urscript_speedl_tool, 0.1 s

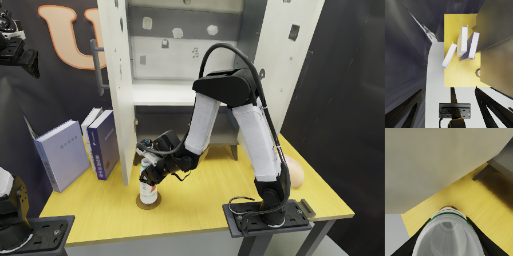R -127 547 559, -65 68 35, 47 0 88, 59. L -454 193 538, -7 89 45, 99 1 14, 92. Camera 683, 4 52 85, 100 -7 0

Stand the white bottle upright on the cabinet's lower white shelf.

speedl(in_tool([0.072, 0.012, -0.069, -0.02, -0.02, 0.03]), a=5) # right
rq_move(204) # right
speedl(in_tool([0.000, 0.000, 0.000, 0.00, 0.00, 0.00]), a=5) # left
rq_move(0) # left
